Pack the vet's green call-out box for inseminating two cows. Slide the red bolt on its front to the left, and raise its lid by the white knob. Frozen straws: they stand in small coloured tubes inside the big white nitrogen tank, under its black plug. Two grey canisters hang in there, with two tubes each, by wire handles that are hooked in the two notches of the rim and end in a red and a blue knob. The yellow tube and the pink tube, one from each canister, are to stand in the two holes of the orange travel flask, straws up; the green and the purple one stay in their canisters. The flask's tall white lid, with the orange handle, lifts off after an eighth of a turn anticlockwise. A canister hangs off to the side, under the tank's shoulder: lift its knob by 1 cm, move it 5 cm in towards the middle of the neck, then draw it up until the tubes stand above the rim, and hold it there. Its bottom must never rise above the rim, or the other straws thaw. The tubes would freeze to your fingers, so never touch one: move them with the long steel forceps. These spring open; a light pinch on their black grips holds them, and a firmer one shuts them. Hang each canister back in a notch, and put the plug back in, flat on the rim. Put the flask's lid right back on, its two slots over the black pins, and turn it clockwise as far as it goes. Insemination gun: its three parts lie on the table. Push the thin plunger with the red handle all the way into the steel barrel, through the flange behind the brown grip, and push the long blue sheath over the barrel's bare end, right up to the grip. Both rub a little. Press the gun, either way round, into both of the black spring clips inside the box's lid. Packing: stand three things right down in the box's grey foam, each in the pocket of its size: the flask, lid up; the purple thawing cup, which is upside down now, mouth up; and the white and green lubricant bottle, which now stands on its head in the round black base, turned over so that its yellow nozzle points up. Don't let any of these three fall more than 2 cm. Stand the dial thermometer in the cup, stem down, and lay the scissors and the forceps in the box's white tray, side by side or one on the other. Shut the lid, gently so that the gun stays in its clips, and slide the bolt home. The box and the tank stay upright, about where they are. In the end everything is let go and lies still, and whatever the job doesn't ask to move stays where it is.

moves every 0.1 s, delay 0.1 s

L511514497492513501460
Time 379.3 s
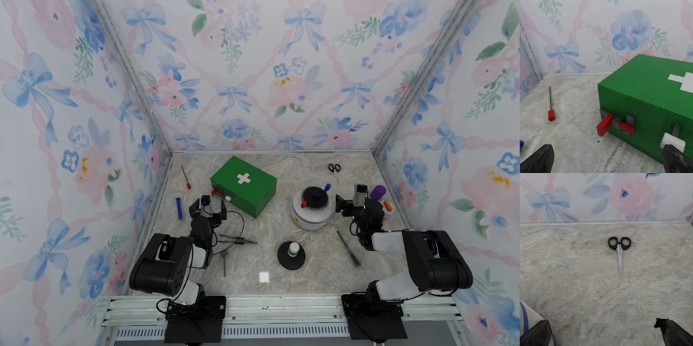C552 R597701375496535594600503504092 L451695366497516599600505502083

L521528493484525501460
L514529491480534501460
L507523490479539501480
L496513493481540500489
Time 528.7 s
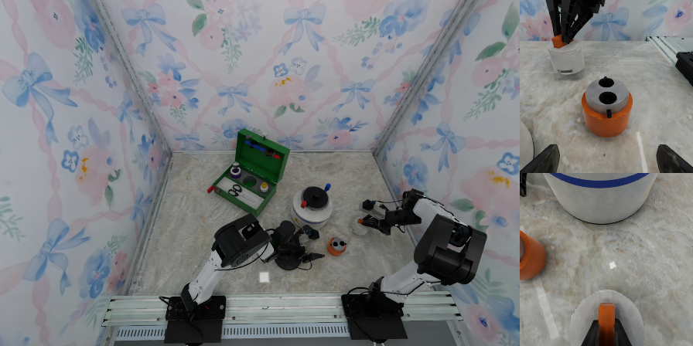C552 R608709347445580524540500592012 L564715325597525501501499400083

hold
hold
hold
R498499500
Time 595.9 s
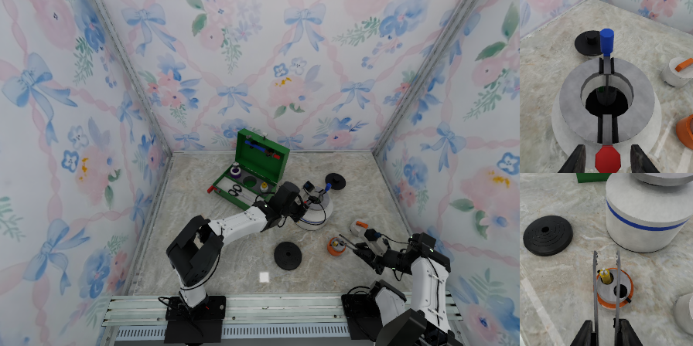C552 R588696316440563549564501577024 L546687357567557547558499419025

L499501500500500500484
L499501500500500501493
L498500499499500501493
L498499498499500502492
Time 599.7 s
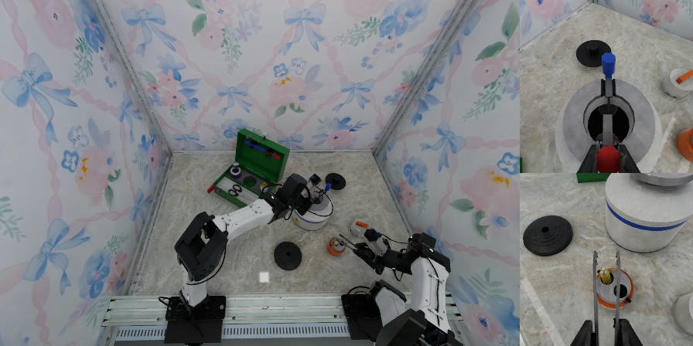C552 R588696316440563549564501577024 L553682362566558547558500419017

L515507509
L510508506
L508507505
L508506505
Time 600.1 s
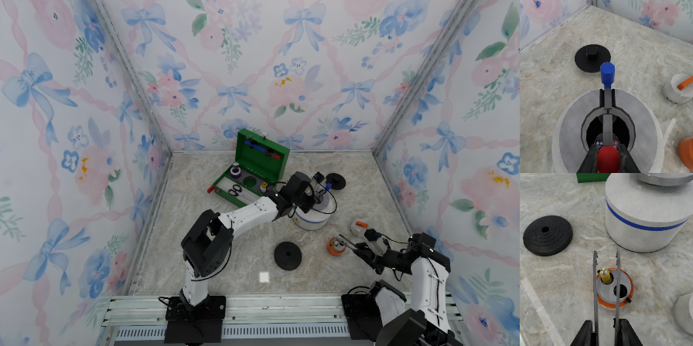C552 R588696316440563549564501577024 L554683363566558547558500419017

L508506505
L507505504
L506501503
L504496503
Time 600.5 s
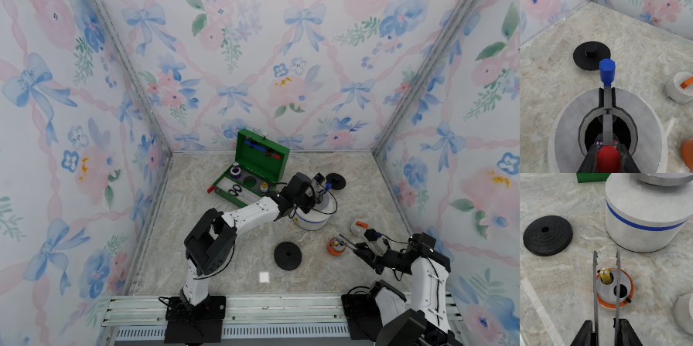C552 R588696316440563549564501577024 L556686364566559547558500419017

L502494502
L501496502
hold
hold
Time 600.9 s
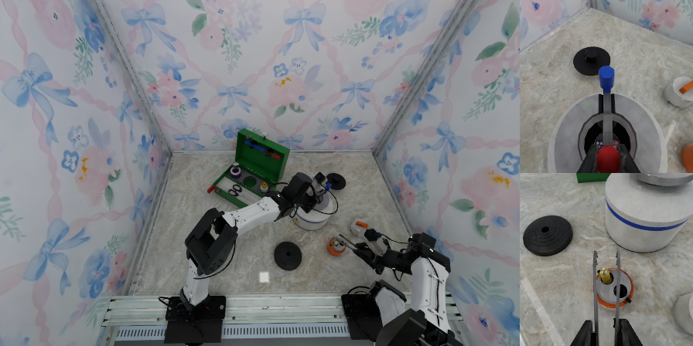C552 R588696316440563549564501577024 L557684364567557548558500419017

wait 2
R504493514500505501500 L498501499498499501490
R508487527499510501500 L497501498498498502490
R504471544500508501500 L495497497497498503490
R499460555501504501500 L494494495496498504490
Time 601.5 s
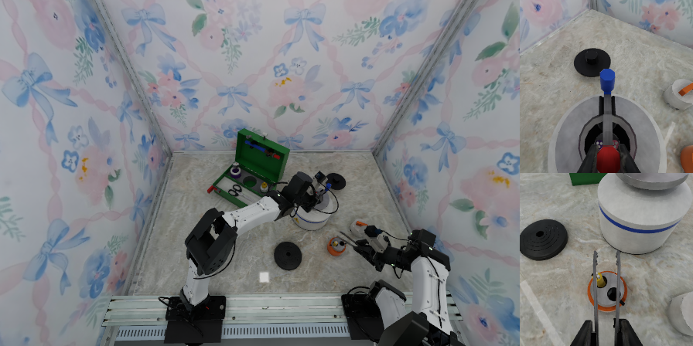C552 R588693321442563551566501575024 L557683365567557548559499419017

R497453561502503501500 L495485494497499504490
R498455563501504501500 L495476494498500503490
R494466556502505501500 L496468494
R490474549503505500500 L495464494
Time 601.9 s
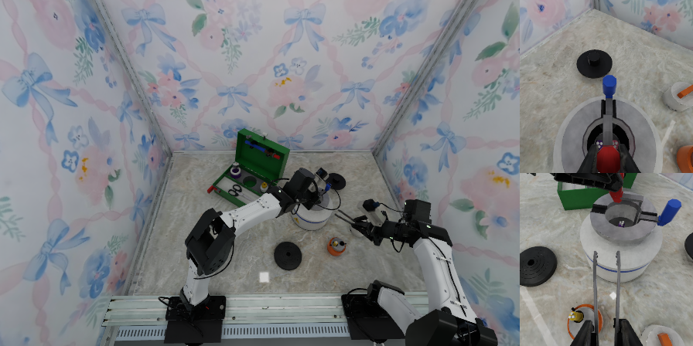C552 R585679339440562550565501576024 L557677365565558548560499420017

R485487534502503500500 L494461493
R483494525501501500500 L493462492
R489497516 L495463493500500500490
R495497512 L496466494501500499490
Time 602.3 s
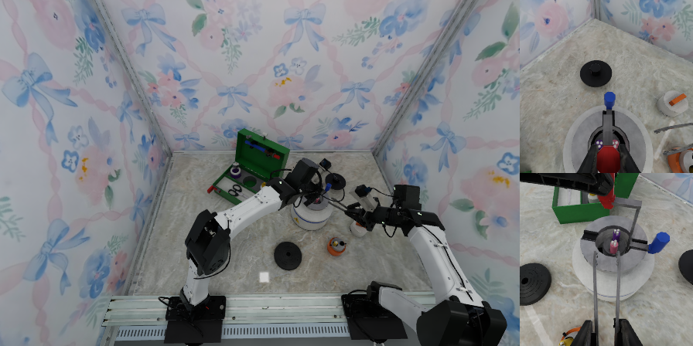C552 R579677345439563549564503577024 L557666366565558548560499420017

R500496510503501500500 L496477494
R500496509503501499500 L496484494
R500496509503500499500 L497489495
R500496508503500499500 L497490495
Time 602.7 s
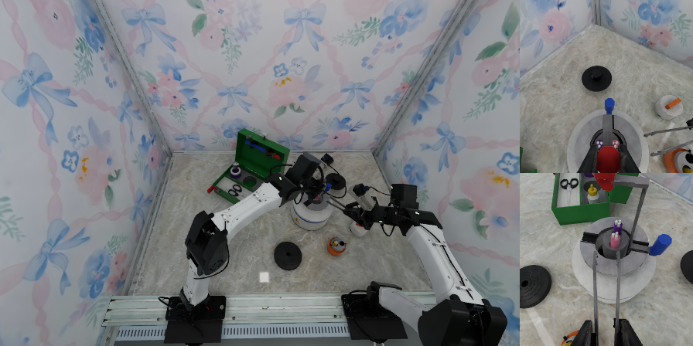C552 R580677346440563549565502576024 L557662366565558549560499420017

R499496507503500500500 L497490495
R499498504 L497492495
R499499502 L497492495
L497492496
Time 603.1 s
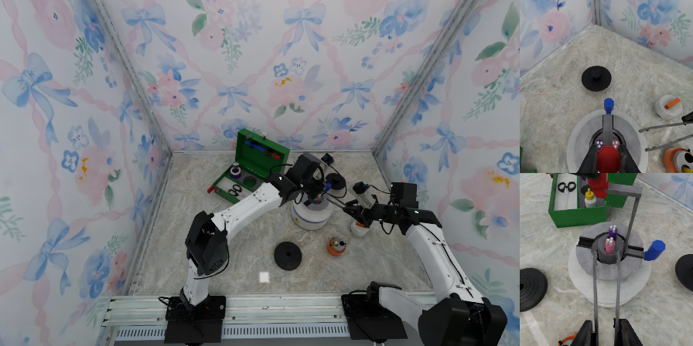C552 R580676347440562551565500576024 L557662365565558548560499420017

L497492497
L497493498
L498496499
hold
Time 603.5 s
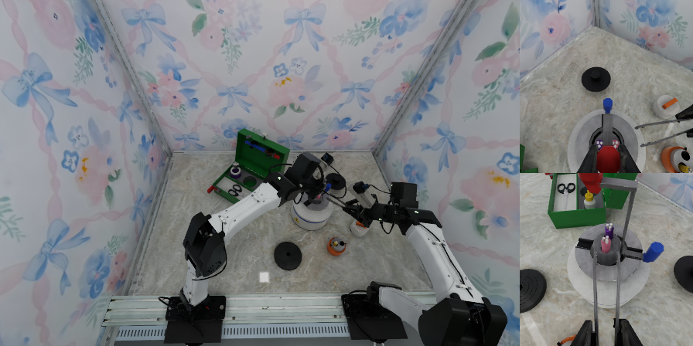C552 R579676348440561551565500576024 L556659364566557549560499420017

L500504501
L501505501
L500505501
L500504501
L500504501
L500504501
L500505501
L500504501
R499500504500501500500 L500504501
R498499508501503500500 L500504501
R493498513501503500500 L501504500
R489498517501503500500 L501504500
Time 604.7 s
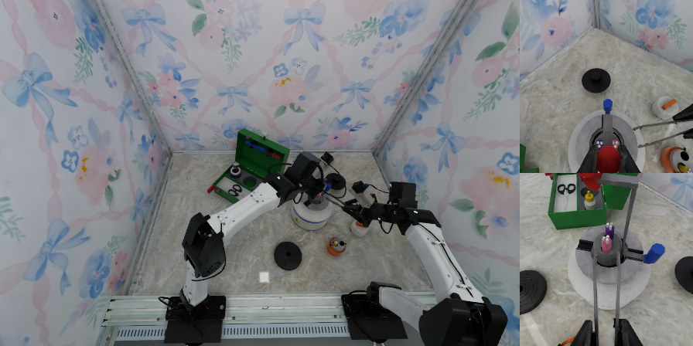C552 R578675348440561552565500576024 L556659364566557549560499420017

R486499518 L501504500
R486498518502502500500 L500504501
R489497516503501500500 L500504500
R492497514 L500504500
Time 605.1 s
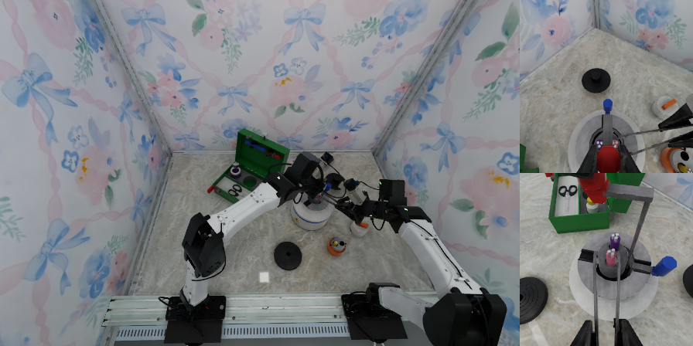C552 R572677351439562550564502576024 L556659364566557549560499420017

R497497511502501499500 L501504500
R499498508 L500503501
R502497507 L500503500
R502495506 L501503500
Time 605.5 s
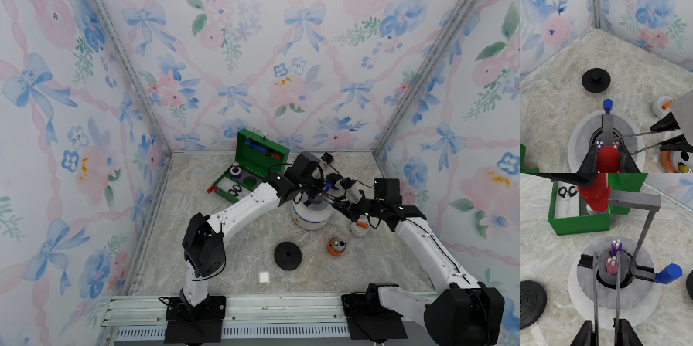C552 R571678352440562549565502576024 L556659364566557549560499420017

R501495506 L501503500
R501495506
R501495505
R501495504
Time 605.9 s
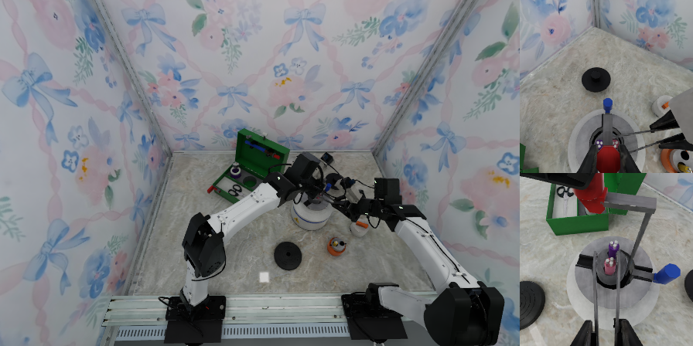C552 R571678353440562550565501576024 L556659364566557549560499420017

R501495503
R500496502
R500498501
hold
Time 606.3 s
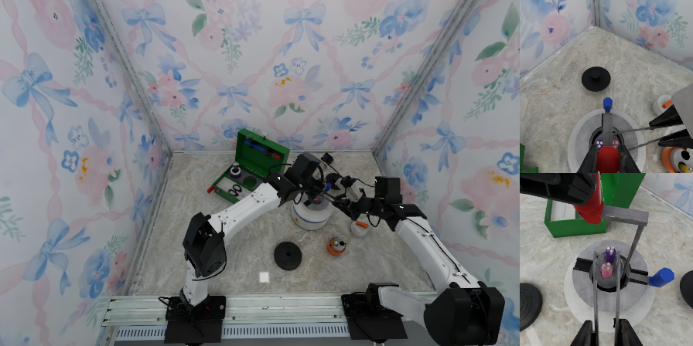C552 R571676354440562551565500576024 L556660364566558549560499420017

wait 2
R500501500
R500501501501500500500
R501504501
R501507501
R501512500
R501518499
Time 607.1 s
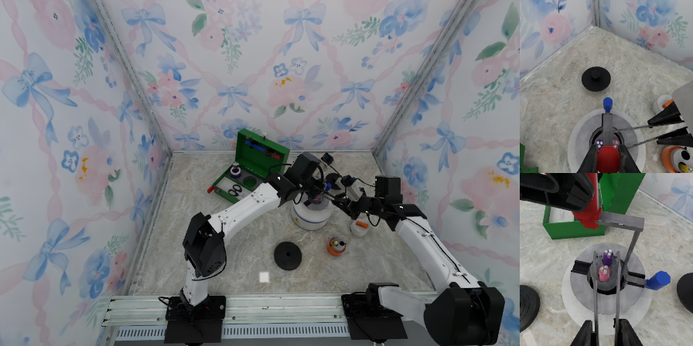C552 R571676355440560553565498576024 L556660364566558549560499420017

R501523497
R501524497
R501522496
R501520496
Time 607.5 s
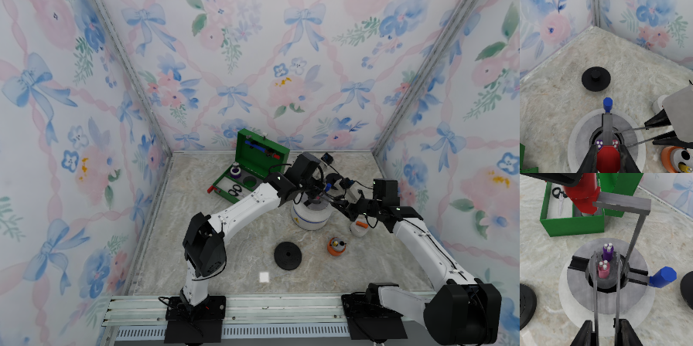C552 R571680355440561553565498576024 L556660364566558549560499420017

R501515496
R501511496498500500500
R501508497
R501509496
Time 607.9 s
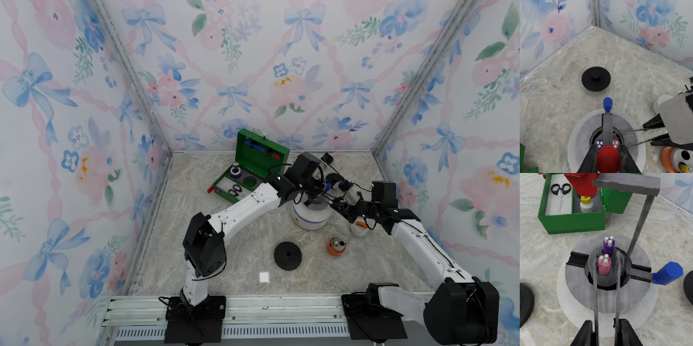C552 R571682355440561553565498576024 L556660364566558549560499420017

R501508496
R501508496
R500508496
R500507497
R500503498
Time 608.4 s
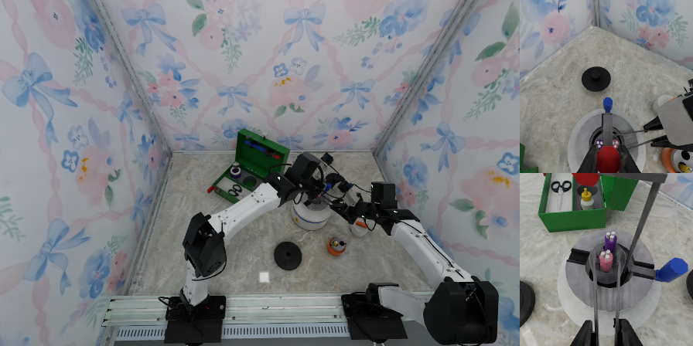C552 R571684354440562551565500576024 L556660364566558549560499420017

hold
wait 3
R500500500
R500500500500500500493
R500500500500500500493
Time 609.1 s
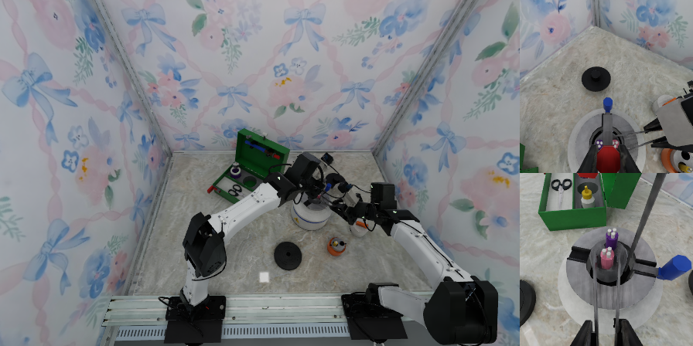C552 R571684354440562551565500576022 L556660364566558549560499420017

R500500500500500500495
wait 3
R500501499
hold
R500499498499500500500
R500497497
